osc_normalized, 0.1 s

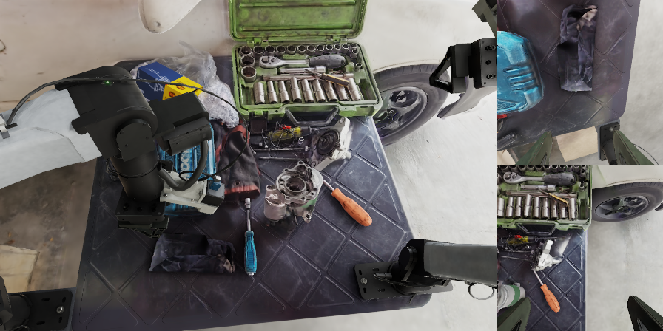R 274 -428 308, 49 2 -87, 3 -100 -1, 92. L 118 90 171, -23 2 -97, -97 8 23, 60. Camera -47 -28 662, 46 -8 -89, -9 -100 4

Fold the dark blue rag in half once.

done
